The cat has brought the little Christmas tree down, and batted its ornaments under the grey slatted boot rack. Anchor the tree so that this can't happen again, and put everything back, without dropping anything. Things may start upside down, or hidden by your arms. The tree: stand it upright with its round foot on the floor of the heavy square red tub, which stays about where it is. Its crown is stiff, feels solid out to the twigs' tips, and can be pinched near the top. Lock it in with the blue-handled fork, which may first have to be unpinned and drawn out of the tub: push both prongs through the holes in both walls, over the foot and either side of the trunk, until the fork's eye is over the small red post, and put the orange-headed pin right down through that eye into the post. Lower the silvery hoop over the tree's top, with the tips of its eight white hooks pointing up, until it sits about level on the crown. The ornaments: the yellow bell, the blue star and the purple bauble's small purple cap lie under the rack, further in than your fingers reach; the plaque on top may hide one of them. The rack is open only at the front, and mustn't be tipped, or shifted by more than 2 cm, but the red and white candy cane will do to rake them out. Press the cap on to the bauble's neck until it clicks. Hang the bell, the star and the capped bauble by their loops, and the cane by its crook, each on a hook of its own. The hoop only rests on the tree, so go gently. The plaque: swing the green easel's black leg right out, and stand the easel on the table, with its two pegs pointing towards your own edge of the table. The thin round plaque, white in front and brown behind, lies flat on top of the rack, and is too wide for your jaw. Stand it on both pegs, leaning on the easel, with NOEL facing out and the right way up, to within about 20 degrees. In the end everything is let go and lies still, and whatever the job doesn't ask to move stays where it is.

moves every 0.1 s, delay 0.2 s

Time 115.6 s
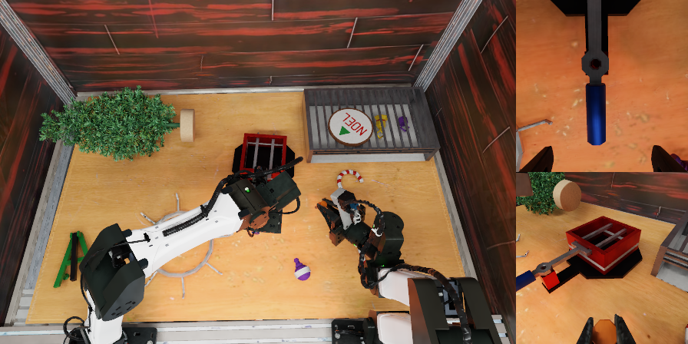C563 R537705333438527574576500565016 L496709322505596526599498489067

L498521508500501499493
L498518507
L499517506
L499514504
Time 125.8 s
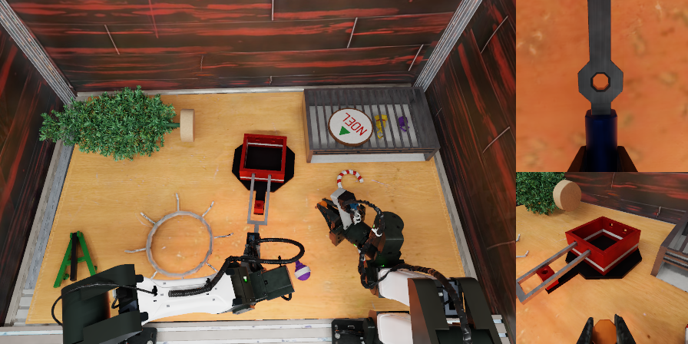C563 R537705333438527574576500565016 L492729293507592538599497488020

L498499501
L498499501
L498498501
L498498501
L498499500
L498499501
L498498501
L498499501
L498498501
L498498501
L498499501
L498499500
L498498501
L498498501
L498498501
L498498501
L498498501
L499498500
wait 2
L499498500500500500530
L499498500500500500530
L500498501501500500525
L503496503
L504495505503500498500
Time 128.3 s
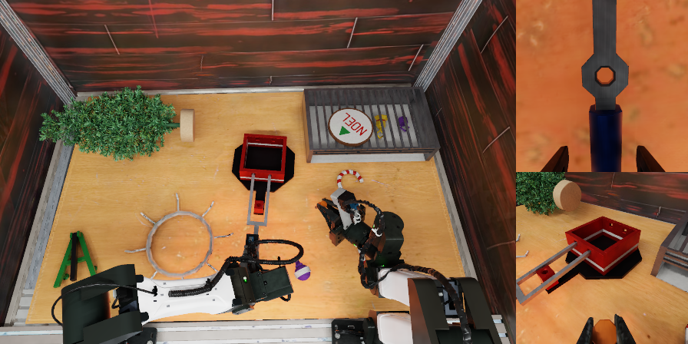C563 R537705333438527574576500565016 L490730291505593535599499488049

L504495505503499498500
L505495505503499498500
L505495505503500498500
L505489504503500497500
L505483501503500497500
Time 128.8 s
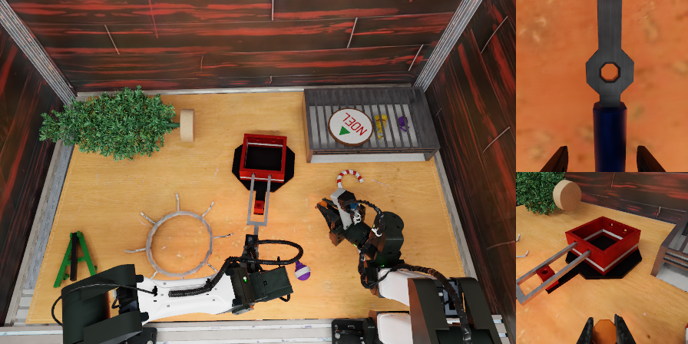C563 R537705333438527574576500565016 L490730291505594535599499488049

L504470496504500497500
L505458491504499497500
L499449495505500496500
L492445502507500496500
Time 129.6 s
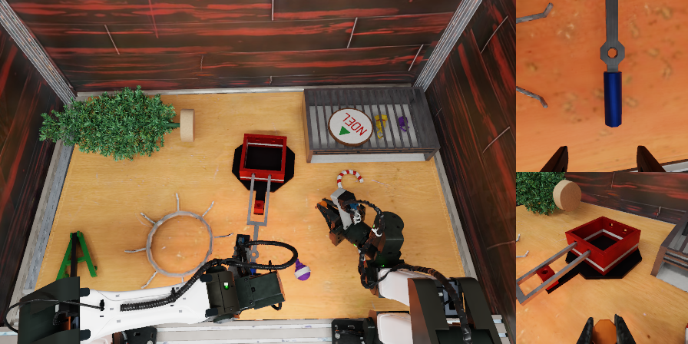C563 R537705333438527574576500565016 L483709288511593536599494485049

R461491502490501492490 L444451535516508502500
R447490505484503488490 L445452534516509503500
R444496507480506487490 L444451533518510503500
R452508509477510485490 L445451532519511503500
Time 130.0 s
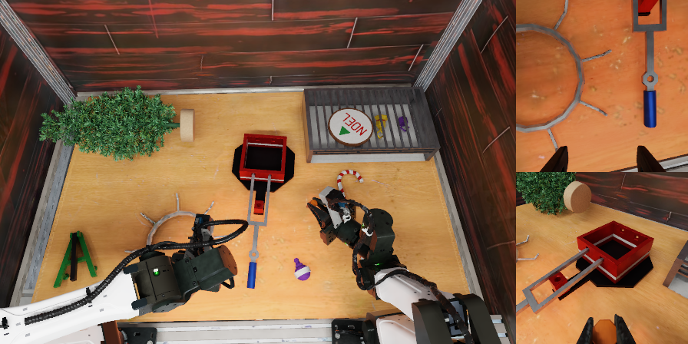C563 R523698333434530569571496570016 L463694297515588545598493482049

R465520512479512486490 L445452529521511502514
R470524514482512488490 L447452527522512501514
R475521516488510492490 L449452525524513499519
R474514519493508495490 L452450526525514498512
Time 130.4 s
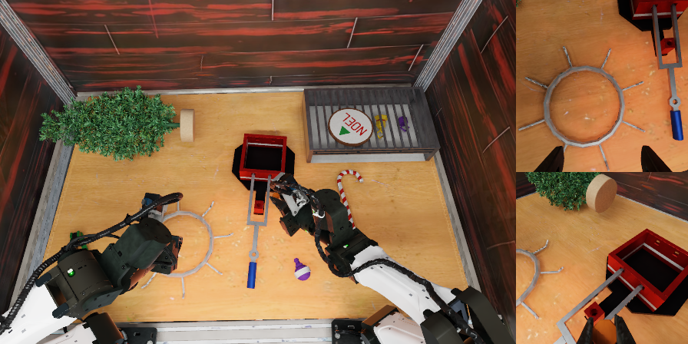C563 R506696335438545564571498570016 L445680305518579558598494479058

R481511516497507498490 L457447527527517497518
R487510513499506499490 L463443528529520497512
R494509508500505500490 L469437528532523497512
R496506508501504501490 L475429528535526498506
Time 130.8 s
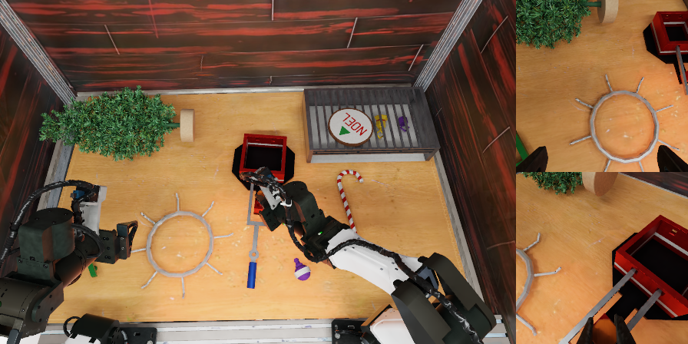C563 R498703338444555562574499567016 L421670310517568571598494482082

R497503507502503502490 L480430527534526500500
R497504505501502502490 L482436524532523501500
R498506503 L486444519529520503500
R499508501 L486449515527516504500
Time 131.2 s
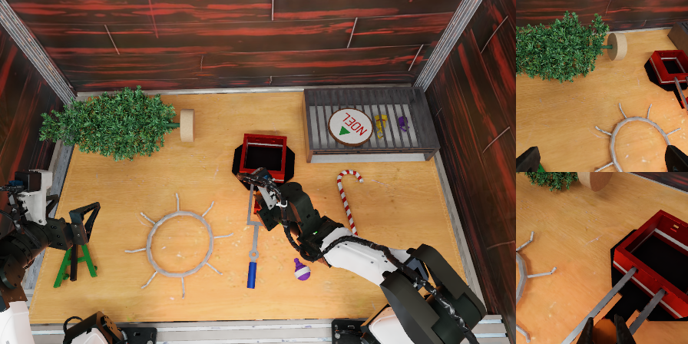C563 R497705340445554564576499566016 L406658317528551582596490474090

R500508500 L488455512523512506500
R500508500 L490461510520509506500
R500507500 L494468508516507507500
R500507500 L494473507514506507500
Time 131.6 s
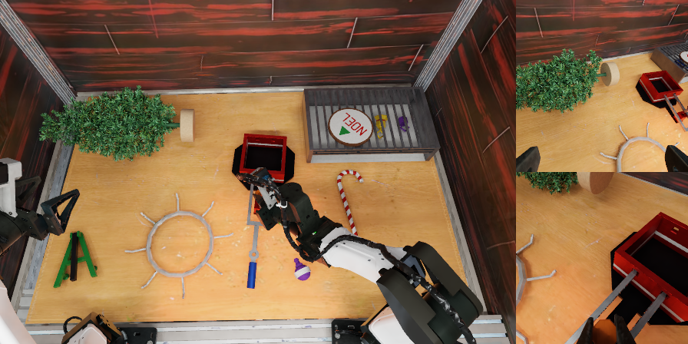C563 R497705340445553564576499565016 L401649321538536585592490462090

R500507500 L496476505512504508500
R500507500 L496478505511503508500
R501507499 L497480504509502508500
R501506499 L496481504509502508500
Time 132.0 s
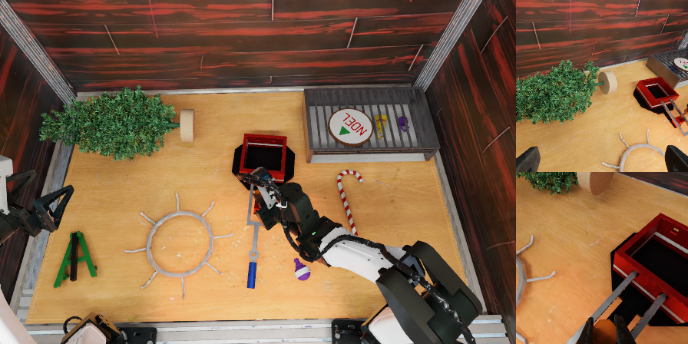C563 R497705341445553564576499565016 L400646322542531585591491459090

R501506500 L496482504508502508500
R500506500 L496483504508502507500
R500506500 L496483504508501507500
R500506500 L496484504507501506500
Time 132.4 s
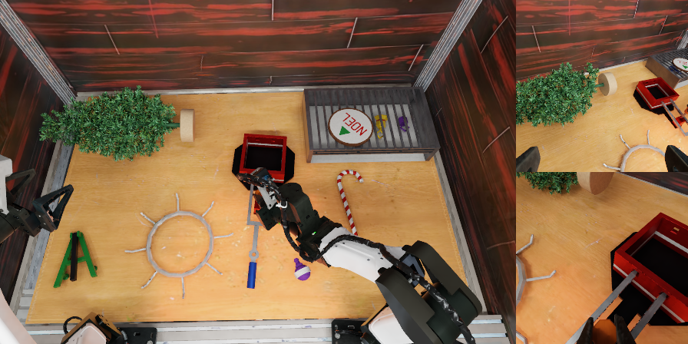C563 R497705340445553564576499565016 L400646322542530585590493458090

R500506500 L496484504507501506500
R500506500 L496484504507501507500
R501505500 L496484504507501507500
R500503499 L496484504507501506500
L496484504507501506500
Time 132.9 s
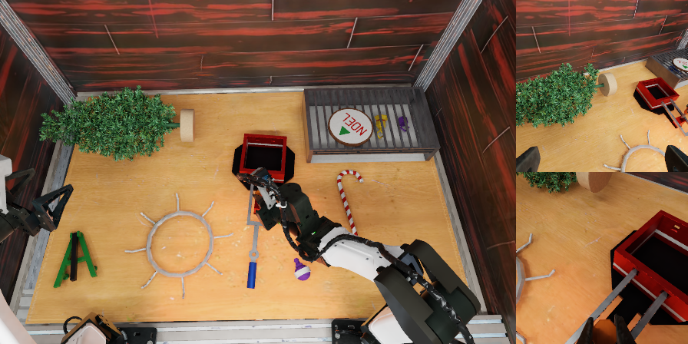C563 R497706341445554564576500565016 L400646322542530585590493458090

L496484504507501506500
L496484504507501506500
L496484504507501506500
L497486503507501506500
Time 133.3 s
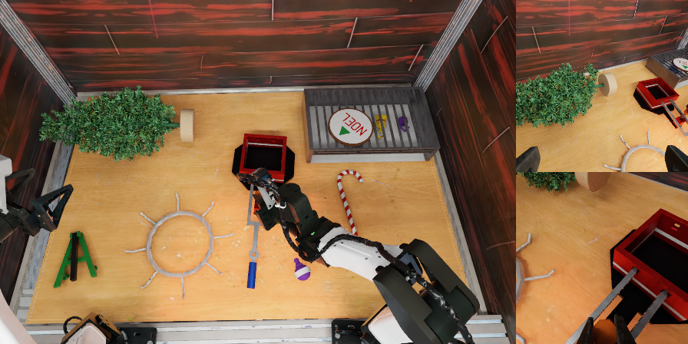C563 R497707341446554564576500564016 L400645322542530585590493458090

L497491502505501505500
L498495501503500503500
L499497501
L499498501
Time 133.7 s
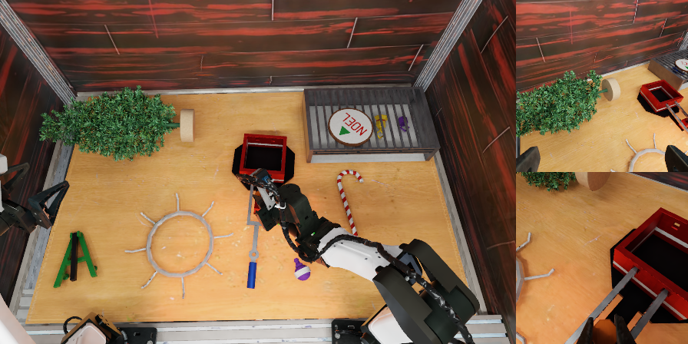C563 R497707340446554565577500564016 L399642323542527587590499457090

hold
hold
hold
hold
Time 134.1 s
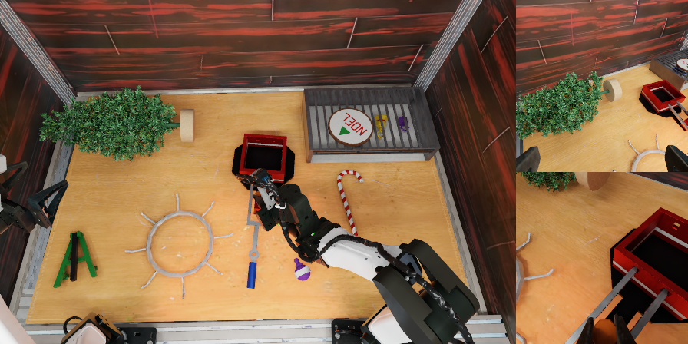C563 R497707340446554565577500564016 L399642323542527587590500457090

R500502500
R500504500500500499490
R501507500499500498490
R501509500498500498490
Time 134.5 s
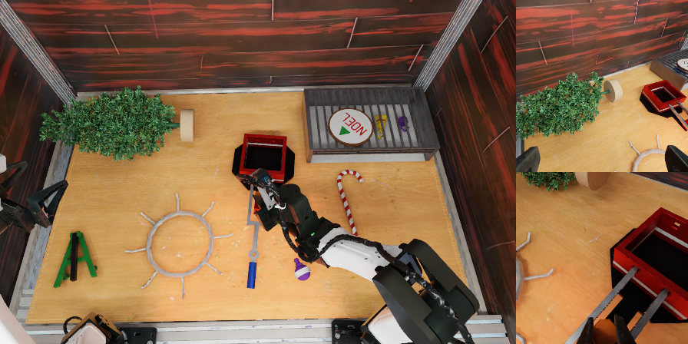C563 R497707340446554565577500564016 L399641323541527587590501457090

R501509500
R501508500498500498490
R501505500
R501503500
